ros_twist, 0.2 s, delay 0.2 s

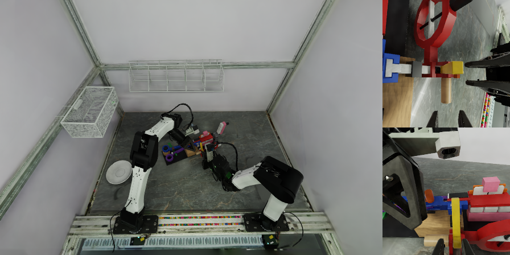R 336 -30 103, 87 41 -28, 41 -91 -6, 18. L 359 35 100, -33 -70 -64, -64 -32 69, 22. Camera -114 58 871, 64 -2 -77, -2 -100 1

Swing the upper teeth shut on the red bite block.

right_twist: {linear: {x: 0.000, y: -0.002, z: -0.002}, angular: {x: 0.00, y: 0.00, z: 0.00}}
right_gripper: {position: 0.018}
left_twist: {linear: {x: 0.000, y: 0.000, z: -0.002}, angular: {x: 0.00, y: 0.00, z: 0.00}}
left_gripper: {position: 0.021}
